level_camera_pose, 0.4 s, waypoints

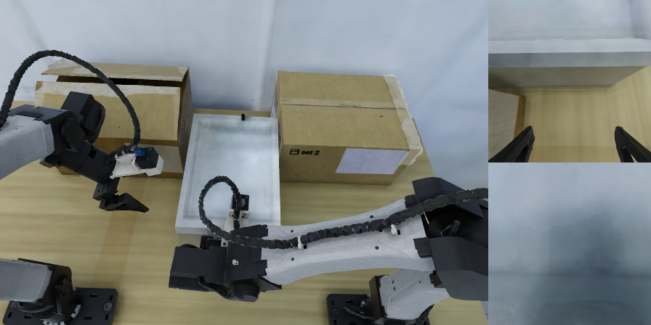R 8 639 222, -7 84 54, 99 11 -4, 79. L -168 598 327, 66 75 -3, -4 0 -100, 81. Camera 720, 5 83 56, 100 -6 0
R502660306493584554599511496079 L458650332566575497496500400081

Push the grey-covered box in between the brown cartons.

R502656322489577563599515498080 L458650332566575497496500400080
